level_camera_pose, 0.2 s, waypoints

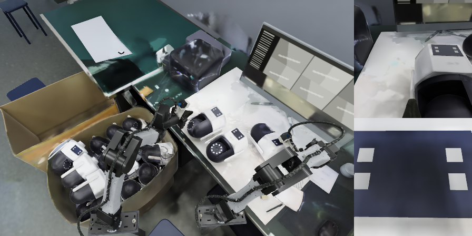R 473 892 371, -18 87 45, 94 3 33, 47. L 60 850 594, 82 22 53, 54 -1 -84, 0. Camera 981, -1 83 55, 100 1 0
R618723343482587545594503533047 L515713398582522553554499416000

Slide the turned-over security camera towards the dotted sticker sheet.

R628725350490582556599501517004
